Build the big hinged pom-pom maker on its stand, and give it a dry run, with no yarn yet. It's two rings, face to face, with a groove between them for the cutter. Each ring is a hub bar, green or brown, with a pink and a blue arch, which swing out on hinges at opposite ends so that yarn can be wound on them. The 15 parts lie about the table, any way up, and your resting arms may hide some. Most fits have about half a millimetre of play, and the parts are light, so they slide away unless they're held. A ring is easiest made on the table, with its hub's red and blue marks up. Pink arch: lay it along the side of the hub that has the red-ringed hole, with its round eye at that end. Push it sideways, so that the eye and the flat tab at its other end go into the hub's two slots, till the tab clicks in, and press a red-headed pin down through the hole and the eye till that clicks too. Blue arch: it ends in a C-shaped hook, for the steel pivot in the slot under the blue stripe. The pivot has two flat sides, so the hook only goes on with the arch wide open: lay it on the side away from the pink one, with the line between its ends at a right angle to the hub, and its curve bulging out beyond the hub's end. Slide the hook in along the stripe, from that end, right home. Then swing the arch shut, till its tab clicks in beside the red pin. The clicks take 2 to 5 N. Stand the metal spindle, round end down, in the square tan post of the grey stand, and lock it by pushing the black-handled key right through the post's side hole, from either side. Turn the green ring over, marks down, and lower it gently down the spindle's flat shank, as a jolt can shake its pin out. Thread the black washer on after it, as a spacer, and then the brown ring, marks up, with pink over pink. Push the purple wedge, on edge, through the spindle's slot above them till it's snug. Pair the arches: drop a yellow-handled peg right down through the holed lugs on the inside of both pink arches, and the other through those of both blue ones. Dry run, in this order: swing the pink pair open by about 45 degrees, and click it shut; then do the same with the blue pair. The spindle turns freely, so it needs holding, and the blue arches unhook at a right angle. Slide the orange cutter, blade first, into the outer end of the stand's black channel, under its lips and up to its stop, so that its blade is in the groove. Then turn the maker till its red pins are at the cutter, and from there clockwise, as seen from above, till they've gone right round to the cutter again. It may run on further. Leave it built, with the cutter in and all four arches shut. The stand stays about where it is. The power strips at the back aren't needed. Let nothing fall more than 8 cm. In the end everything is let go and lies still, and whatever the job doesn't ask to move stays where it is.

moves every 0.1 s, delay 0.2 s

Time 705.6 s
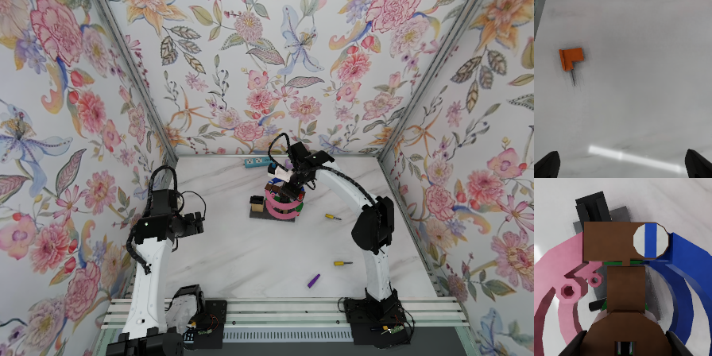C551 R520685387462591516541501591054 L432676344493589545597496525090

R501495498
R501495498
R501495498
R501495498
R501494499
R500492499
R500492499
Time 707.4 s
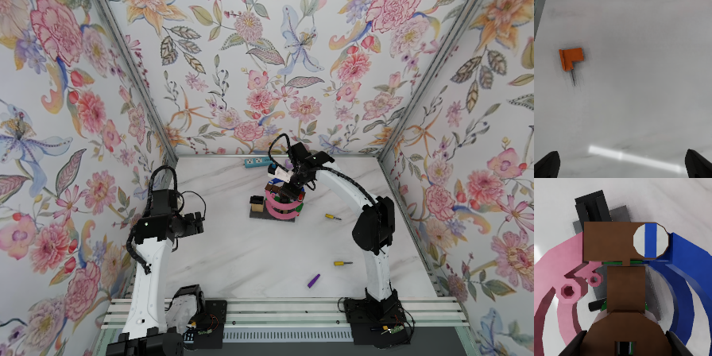C551 R520685387461591516541501591054 L432676344493589545597496525090

R500498499
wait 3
R501501499
hold
R501502499
R501503499
R501503499
R500503499
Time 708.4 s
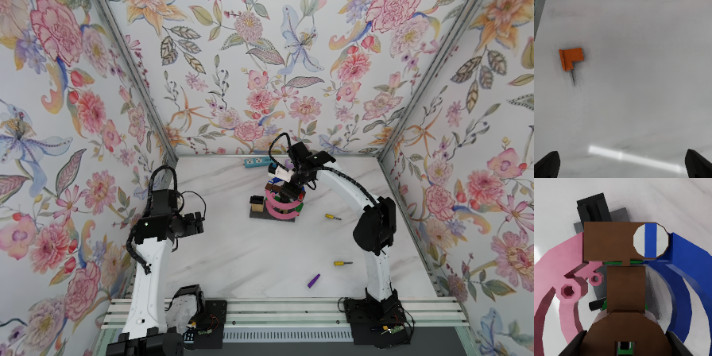C551 R520684386461591517541500591054 L432676344493589545597495525090

hold
R500501500
R499502501
R499503501
R499504501
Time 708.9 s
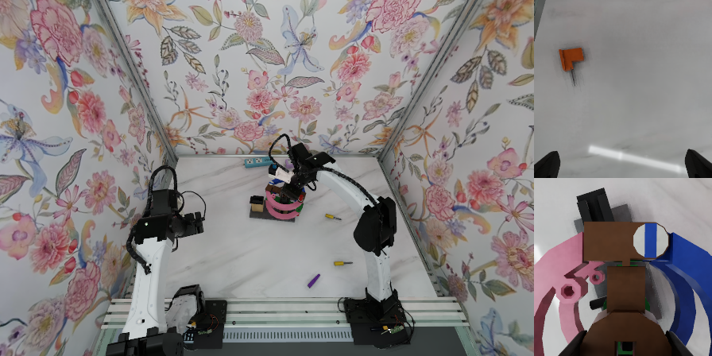C551 R520685386461591516541501591054 L432676344493589545597496525090

R500505501
R500505500
R499504500
R499502501
hold
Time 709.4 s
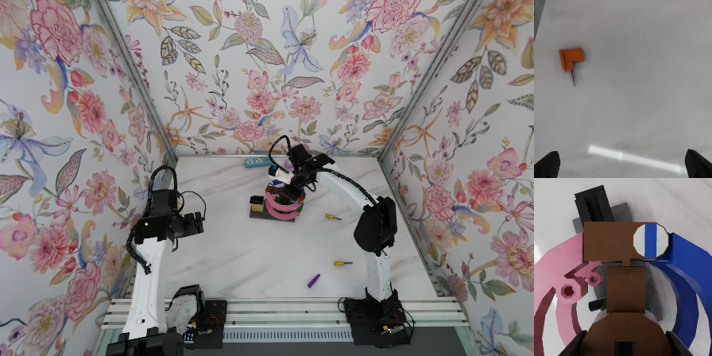C551 R520687386461591516541501591054 L432676344493589545597495525090

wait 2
R500503501
R500505500
R500508500
R500509500
R499509501
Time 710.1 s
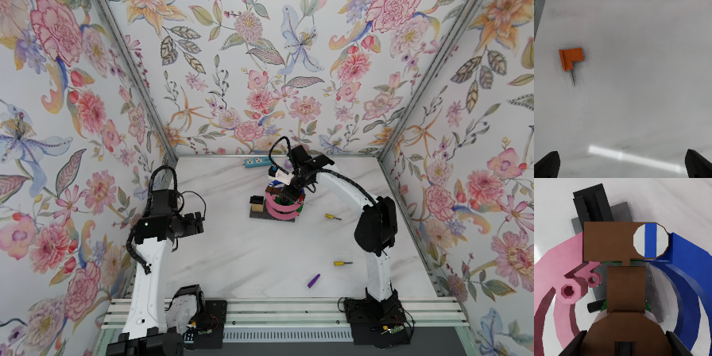C551 R520689386461591517541501591054 L432676344493589545597495525090

R499509501
R499509501
R500510500
R500510500
R500510500
